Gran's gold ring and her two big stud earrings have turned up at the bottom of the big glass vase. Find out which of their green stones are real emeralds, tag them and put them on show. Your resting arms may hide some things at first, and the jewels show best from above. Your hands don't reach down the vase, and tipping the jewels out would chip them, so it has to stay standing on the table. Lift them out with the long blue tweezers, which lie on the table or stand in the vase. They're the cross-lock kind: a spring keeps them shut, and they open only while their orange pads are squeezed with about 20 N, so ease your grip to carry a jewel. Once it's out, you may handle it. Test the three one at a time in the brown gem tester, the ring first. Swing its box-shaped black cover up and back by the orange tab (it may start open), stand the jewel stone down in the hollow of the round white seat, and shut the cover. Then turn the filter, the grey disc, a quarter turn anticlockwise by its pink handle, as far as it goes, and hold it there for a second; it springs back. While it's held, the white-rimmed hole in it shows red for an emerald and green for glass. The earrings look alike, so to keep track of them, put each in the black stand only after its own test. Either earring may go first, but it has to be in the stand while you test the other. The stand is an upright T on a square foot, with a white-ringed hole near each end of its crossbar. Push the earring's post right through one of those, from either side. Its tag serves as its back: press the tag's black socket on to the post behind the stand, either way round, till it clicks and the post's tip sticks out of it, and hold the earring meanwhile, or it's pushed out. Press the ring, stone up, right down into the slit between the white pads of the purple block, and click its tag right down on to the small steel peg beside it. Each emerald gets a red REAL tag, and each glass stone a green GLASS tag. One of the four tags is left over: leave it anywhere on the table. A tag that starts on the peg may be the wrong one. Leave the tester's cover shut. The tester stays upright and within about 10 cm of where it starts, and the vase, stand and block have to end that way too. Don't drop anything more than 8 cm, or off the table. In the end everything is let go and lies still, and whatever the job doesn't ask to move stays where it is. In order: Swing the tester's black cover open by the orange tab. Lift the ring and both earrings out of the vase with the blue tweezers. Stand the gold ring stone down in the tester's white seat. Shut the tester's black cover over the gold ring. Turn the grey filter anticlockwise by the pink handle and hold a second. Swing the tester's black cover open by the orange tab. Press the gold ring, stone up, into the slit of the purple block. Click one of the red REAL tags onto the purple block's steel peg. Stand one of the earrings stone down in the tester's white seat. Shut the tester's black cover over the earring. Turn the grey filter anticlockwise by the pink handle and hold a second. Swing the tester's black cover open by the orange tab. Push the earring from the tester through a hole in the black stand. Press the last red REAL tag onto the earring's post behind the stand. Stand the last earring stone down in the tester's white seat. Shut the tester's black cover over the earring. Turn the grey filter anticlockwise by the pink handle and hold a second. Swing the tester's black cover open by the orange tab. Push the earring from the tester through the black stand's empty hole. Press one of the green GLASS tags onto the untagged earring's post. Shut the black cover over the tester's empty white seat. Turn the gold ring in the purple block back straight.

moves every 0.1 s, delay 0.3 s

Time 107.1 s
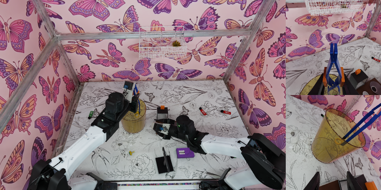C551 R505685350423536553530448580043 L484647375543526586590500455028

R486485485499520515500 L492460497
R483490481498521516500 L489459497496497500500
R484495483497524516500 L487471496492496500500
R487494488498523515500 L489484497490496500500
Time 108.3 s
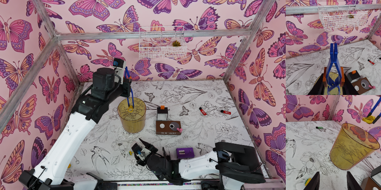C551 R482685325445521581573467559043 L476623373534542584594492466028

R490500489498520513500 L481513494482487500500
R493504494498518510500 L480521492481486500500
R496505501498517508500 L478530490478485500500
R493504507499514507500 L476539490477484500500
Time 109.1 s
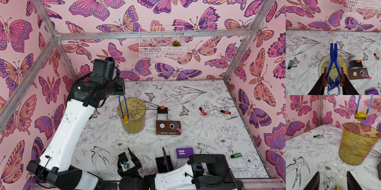C551 R469686316462515591591487540043 L466630370518568572598483492028

R502498512501506502500 L483549493482487500500
R502498509501505502500 L484551492481487500500
R502499507501504502500 L485547492482488500500
R502499505501504502500 L486543492484489500500
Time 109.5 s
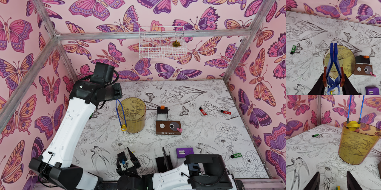C551 R468687318464515592592487538043 L460641368511578561598482506028

R502499505501504502500 L490533493487492500500
R502499505501504502500 L492529493488493500500
R502499505501504502500 L493525494490493500500
R502498504501503502500 L492526493489493500500
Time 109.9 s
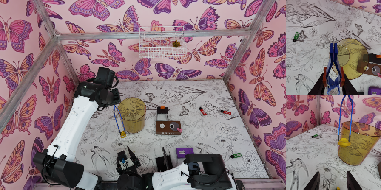C551 R468687319464515592592488537043 L456653366505586550597484519028

R501497502 L493524493490494500500
R501498501 L493521493491495501500
L495519493491496501500
L495518493492496501500
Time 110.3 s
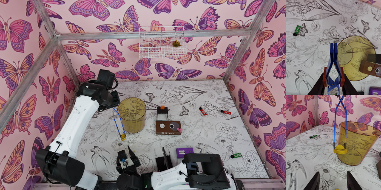C551 R469687320467514593593488534043 L454659366503590544595484526028

L495519493491496501500
L494520492491496501500
L495517493492496501500
L496515493493497501500
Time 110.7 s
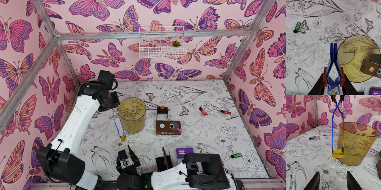C551 R469687320468514594593489534043 L453661365502591542595485528028

L497512494494498501500
L497511494494498501500
L497511494494498501500
L497511494494498501500
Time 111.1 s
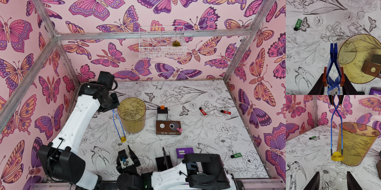C551 R469687320468514594593489534043 L453663365502592540594485530028

L497509494495498501500
L498506495496499501500
L498503496
L499501498
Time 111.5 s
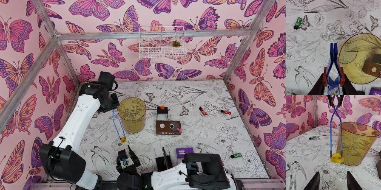C551 R469687320468514594593489534043 L452665365501593537594486531028

hold
hold
hold
hold
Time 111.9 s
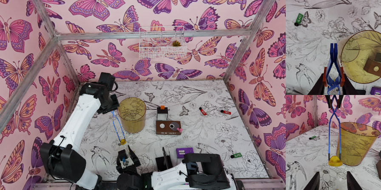C551 R469687320468514594593489534043 L452666363501594535594487532028

R500501505498498501500
R500502510496496502500
R500502509497496502500
R499501509497496503500
R497497506497496504500
R496495506498497505500
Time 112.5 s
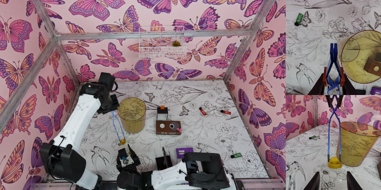C551 R469688322467515593593489535043 L452666363501594535594487532028

R497495507498497504500
R497495506498498504500
R496496505499498504500
R495496506499498503500
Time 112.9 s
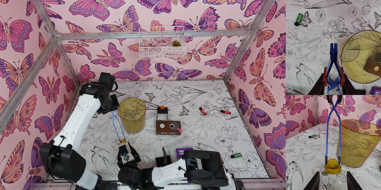C551 R468689326465517592592490537043 L452666363501594535594487532028

R495495504499498503500
R496496502499498503500
R496496500
R496496499
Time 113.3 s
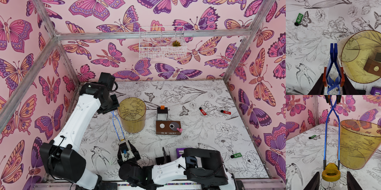C551 R468689327464517592592492537043 L452666363501594535594487532028

R497496499
R497496499
R498496499
R498496499
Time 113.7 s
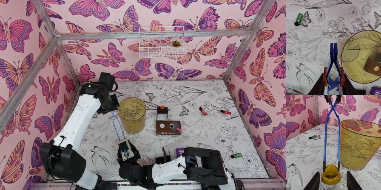C551 R468689328463517591592492538043 L452666363501594535594487532028

R499497500
R499497500
R499497500
R500497500
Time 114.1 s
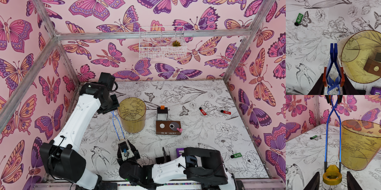C551 R467689328463517591592493539043 L452666363501594535594487532028

R500497500
R500497500
R500497500
R500498500
R500498500
R500498500
R500498500
R500498500500501500495
R500498500500501500495
R500498500500500500490
R501501500500500499490
R502501500500500499490
R502501500500500499490
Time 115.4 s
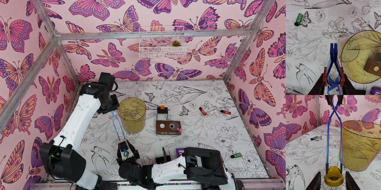C551 R467688328462517591592494539035 L452666363501594535594487532028

R502501500500500499490 L500500500500500500509
R502501500500500499495
R502501500500500499495
R501501500500500499495
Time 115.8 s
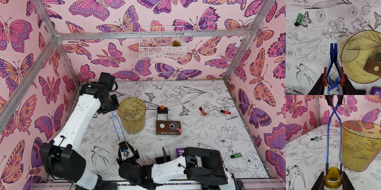C551 R467688328462517591592494539027 L452666363501594535594487532028

R501501500500500499505
hold
hold
R501502500
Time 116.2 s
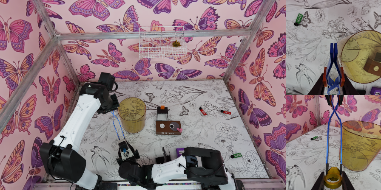C551 R467688328462517591592494539027 L452666363501594535594487532028

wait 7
L500500500500500500490
hold
hold
L500500500500500500484
L499498503500500500491
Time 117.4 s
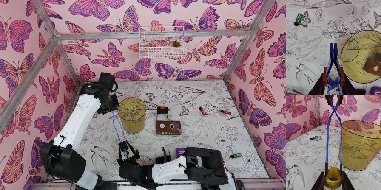C551 R467688328462517591592494539027 L452666363501594535594487532026

L498496505500500500484
L494489514500500500491
L492482521501500500491
L491478523501501500491
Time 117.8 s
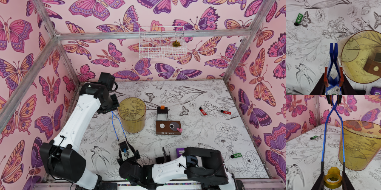C551 R467688328462517591592493539027 L451666364501594534594487533024

L493481518
L497488507499503500490
L500495500498503499490
L502498496498503499490
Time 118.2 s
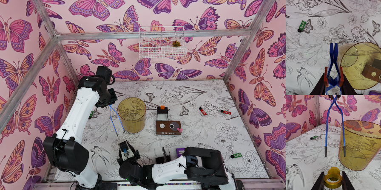C551 R467688328462517591592493539027 L448661372499593537593487535024

L503497497
L503497499
L503496499
L503497500
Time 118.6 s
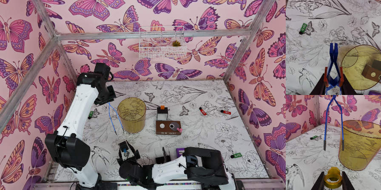C551 R467688328462517591592493539027 L447660372499594535593488534024

L502498500
hold
hold
hold
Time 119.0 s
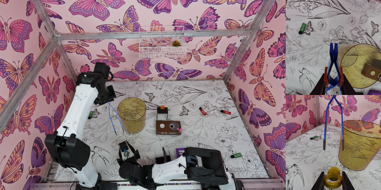C551 R467688328462517591592493539027 L448659372500594535594487533024

hold
R505502503498500499508 L494506501498500500508
R511503507495500498500 L489511502497500500500
R521505513491500497500 L479521502494499499500
R530505518487500497500 L472530501491500499500
R534506518486500496500 L471536501489500499500
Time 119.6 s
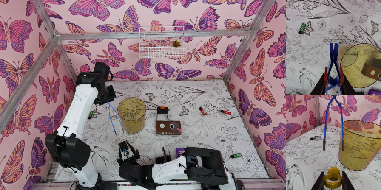C551 R467689328463519591592493539027 L447660372501594534594487532026

R534511516484499495500 L472538501489502499500
R534516514483499493500 L473538501489503498500
R536520513482498492500 L472537501490503498500
R529518508485498494500 L480528501492502498508
